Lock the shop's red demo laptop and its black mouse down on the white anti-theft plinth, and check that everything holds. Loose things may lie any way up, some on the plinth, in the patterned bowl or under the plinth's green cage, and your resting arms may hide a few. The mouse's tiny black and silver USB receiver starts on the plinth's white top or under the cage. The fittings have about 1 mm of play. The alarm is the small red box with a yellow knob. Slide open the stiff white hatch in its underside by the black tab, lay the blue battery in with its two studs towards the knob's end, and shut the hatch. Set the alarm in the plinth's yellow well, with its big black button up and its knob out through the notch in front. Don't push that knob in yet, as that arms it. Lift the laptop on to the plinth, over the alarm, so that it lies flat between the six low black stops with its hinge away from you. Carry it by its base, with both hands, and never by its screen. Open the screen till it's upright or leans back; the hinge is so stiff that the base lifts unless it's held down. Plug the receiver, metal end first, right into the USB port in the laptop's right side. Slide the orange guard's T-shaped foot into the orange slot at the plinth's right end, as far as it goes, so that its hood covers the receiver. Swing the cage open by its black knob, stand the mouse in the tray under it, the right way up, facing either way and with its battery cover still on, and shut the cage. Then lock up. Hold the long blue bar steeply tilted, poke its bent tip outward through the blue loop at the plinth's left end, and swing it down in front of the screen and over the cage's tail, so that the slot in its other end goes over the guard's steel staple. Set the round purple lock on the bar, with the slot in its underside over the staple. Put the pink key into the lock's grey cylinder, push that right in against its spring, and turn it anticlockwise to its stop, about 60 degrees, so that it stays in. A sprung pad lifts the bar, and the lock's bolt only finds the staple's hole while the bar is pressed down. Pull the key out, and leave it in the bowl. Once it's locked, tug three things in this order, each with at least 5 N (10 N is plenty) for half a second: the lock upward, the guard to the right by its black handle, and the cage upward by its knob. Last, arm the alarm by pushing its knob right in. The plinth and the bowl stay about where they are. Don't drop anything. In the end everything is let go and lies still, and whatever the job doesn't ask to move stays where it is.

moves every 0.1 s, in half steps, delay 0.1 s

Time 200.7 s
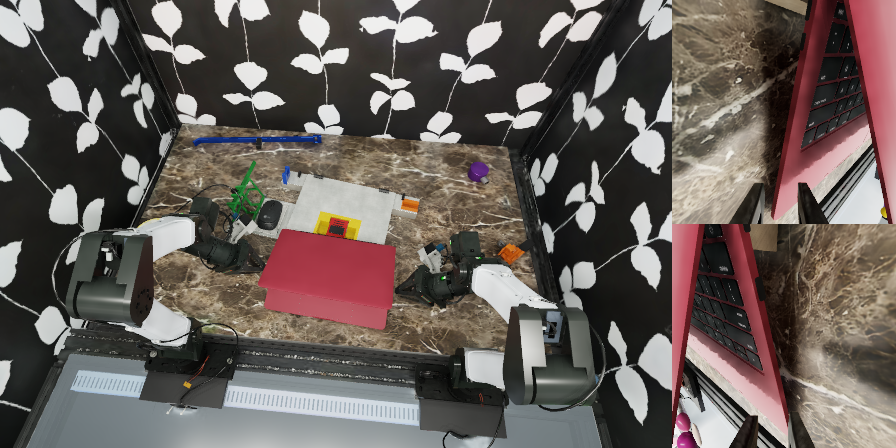C557 R541716336431571514569571485020 L457718352570571499570430486020

hold
hold
hold
R495506510514496503509 L513500509514500495512
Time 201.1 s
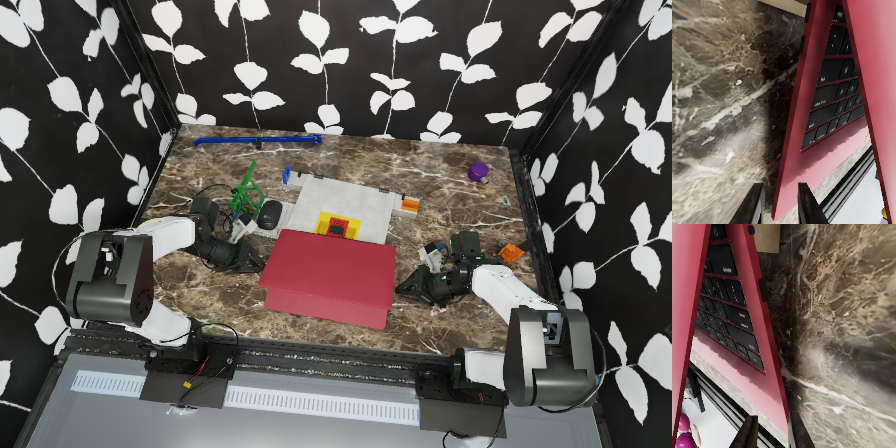C557 R541716337431571514569571485020 L457718352571571499570430486020

R490512523529494506509 L523504516528498494512
R485516533539492507505 L532506523537498491507
R481510540543492507500 L535502533539496491500
R481502542539492507500 L528498542533496491500
